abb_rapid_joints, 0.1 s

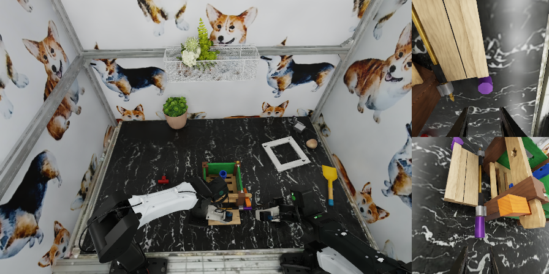R joints 15 49 10 -7 -39 -72, 182 -148 64, 35 74 -57, 86 -1 52, 26. L joints -55 91 60 -58 -1 44, 154 84 71, 3 1 -100, -98 19 -3, 36. Camera -130 61 891, 64 -1 -76, -3 -100 -1
T_ROB_R: MoveAbsJ [14.9,48.9,10.0,-7.3,-38.6,-72.3], vmax, fine, tool0;
T_ROB_R: g_MoveTo 26.2;
T_ROB_L: MoveAbsJ [-55.3,91.2,60.2,-58.0,-1.5,44.5], vmax, fine, tool0;
T_ROB_L: g_MoveTo 36.0;

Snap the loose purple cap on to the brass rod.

T_ROB_R: g_MoveTo 25.4;
T_ROB_L: MoveAbsJ [-55.2,92.0,60.5,-58.0,0.0,44.7], vmax, fine, tool0;
